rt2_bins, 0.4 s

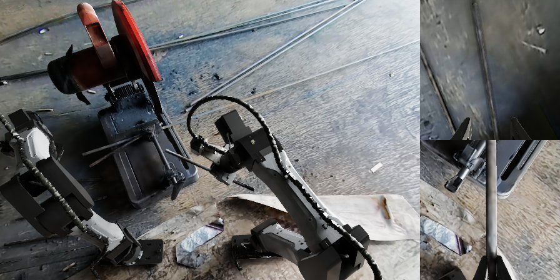R 186 -62 186, 15 39 -91, 87 -50 -7, 10. L 260 478 113, 5 39 -92, 99 -13 0, 39. Camera -101 -32 842, 52 -3 -86, -5 -100 0

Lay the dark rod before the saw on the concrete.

0 152 92 117 124 127 106 255 127 137 119 128 128 143 152
